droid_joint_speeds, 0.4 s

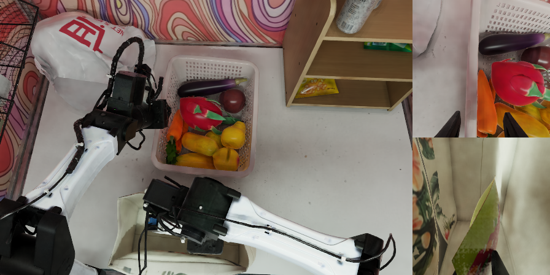R joints 70 115 116 -93 1 -19, 127 40 182, 0 -4 -100, 100 -2 0, 19. L joints -15 97 71 -26 7 -16, 426 174 141, 55 -27 -79, -8 -96 27, 44. Camera 32 44 905, 39 1 -92, 4 -100 1

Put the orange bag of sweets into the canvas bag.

[-0.04, 0.04, -0.18, 0.14, -0.07, -0.02, 0.83, 0.00, 0.00, 0.00, 0.00, 0.00, 0.00, 0.50]
